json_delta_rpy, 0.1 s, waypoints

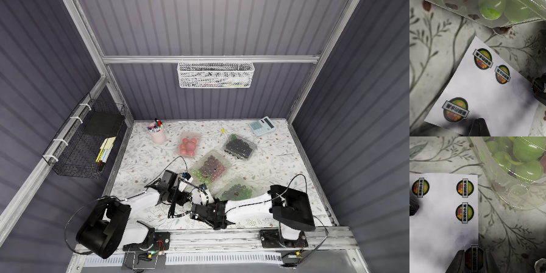R 159 35 28, 61 18 -77, 35 -94 5, 19. L 184 121 15, 11 -64 -76, -53 -69 50, 0. Camera -118 47 879, 64 -1 -77, -2 -100 0

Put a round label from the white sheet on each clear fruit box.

{"right": {"position": {"x": -1.6, "y": 6.5, "z": 16.2}, "rotation": {"roll": 3.1, "pitch": -1.0, "yaw": -0.3}, "grip": 0.07}, "left": {"position": {"x": -2.6, "y": 3.7, "z": -3.8}, "rotation": {"roll": 1.7, "pitch": 1.0, "yaw": 0.3}}}
